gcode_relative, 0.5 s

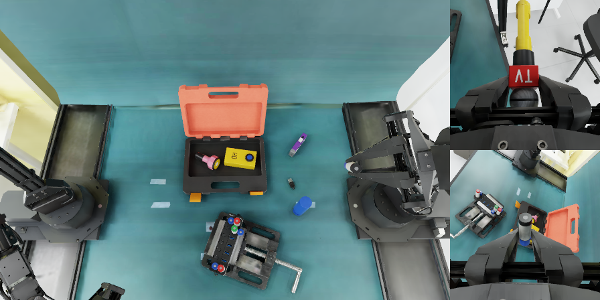R -19 -226 411, 8 83 -56, 88 21 43, 15. L -309 206 171, -35 -66 -66, -93 31 19, 40. Camera -202 -7 873, 42 1 -91, 0 -100 -2

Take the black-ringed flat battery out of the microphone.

T1 G91 G1 X0.0 Y0.0 Z0.0 A0.0 B0.0 C0.0 S0.0
T2 G91 G1 X39.7 Y-9.0 Z-42.6 A2.0 B-5.0 C7.4 S0.0
